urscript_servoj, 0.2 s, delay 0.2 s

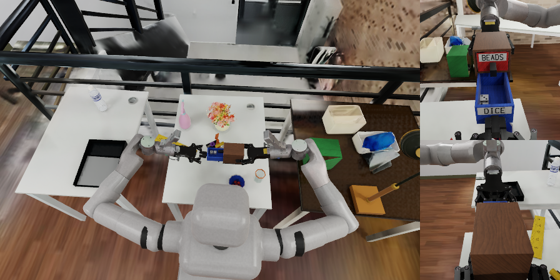R joints 43 60 -35 -105 59 23 62, 374 -82 340, 2 96 -26, 100 -2 -1, 60. L joints -50 66 48 -101 -65 12 -63, 378 79 315, -2 -98 -20, -100 2 1, 10. Camera -130 26 1279, 52 3 -85, 5 -100 0
servoj([0.7460, 1.0489, -0.6192, -1.8400, 1.0212, 0.3950, 1.0824]) # right
rq_move(36) # right
servoj([-0.8659, 1.1457, 0.8454, -1.7667, -1.1405, 0.2178, -1.0926]) # left
rq_move(219) # left

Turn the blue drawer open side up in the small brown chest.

rq_move(88) # right
servoj([-0.8726, 1.1216, 0.8507, -1.7784, -1.1337, 0.2316, -1.0665]) # left
rq_move(255) # left
